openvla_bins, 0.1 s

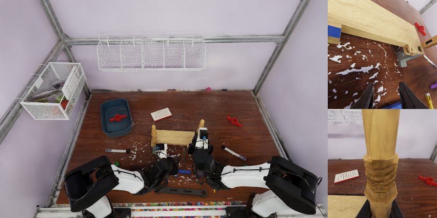R 162 117 826, 6 -71 70, 100 4 -5, 22. L 51 247 869, 51 -22 83, 81 -21 -55, 39. Camera 886, 0 -63 -78

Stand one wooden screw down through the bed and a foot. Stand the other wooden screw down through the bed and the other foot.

128 128 128 128 128 128 24 128 128 128 128 128 128 113
